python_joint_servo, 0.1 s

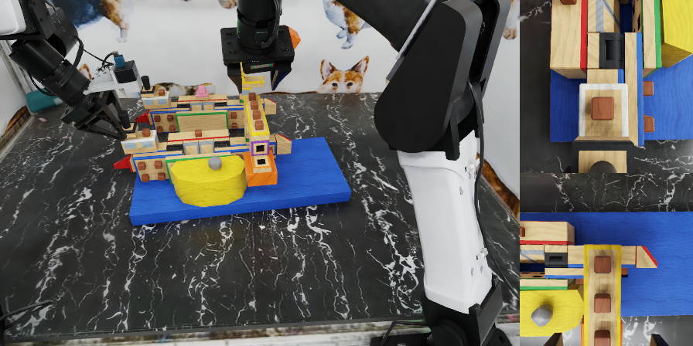R joints 38 118 135 -90 11 33, 357 -58 243, 35 3 -94, 9 -100 0, 51. L joints -2 113 100 -74 32 84, 384 198 145, 4 -53 -85, -100 -6 -1, 31. Camera -158 -35 505, 74 -4 -67, -6 -100 0
right.servo_j([0.665, 2.053, 2.356, -1.565, 0.197, 0.584])
right.gripper.move(0.051)
left.servo_j([-0.029, 1.966, 1.752, -1.287, 0.554, 1.463])
left.gripper.move(0.031)

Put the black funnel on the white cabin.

right.gripper.move(0.052)
left.servo_j([-0.032, 2.004, 1.730, -1.297, 0.501, 1.452])
left.gripper.move(0.000)
